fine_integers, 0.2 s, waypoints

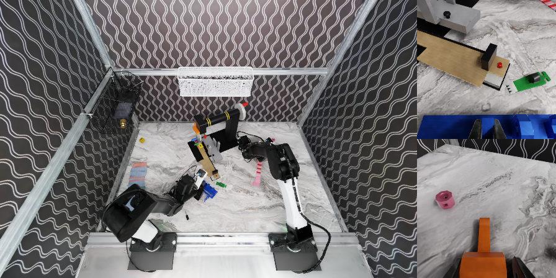R 491 -299 12, 37 -83 -42, -91 -41 0, 47. L 265 95 47, 64 -53 -56, -64 -77 0, 11. Camera -125 62 900, 63 0 -78, 0 -100 0
49082,-29947,1193,18886,-12229,12067,4738,26547,9528,4703,23728,-8559,12700,1053

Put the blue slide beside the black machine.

49172,-29884,1250,18948,-12304,12059,4714,25276,9554,4842,23458,-8363,13168,0
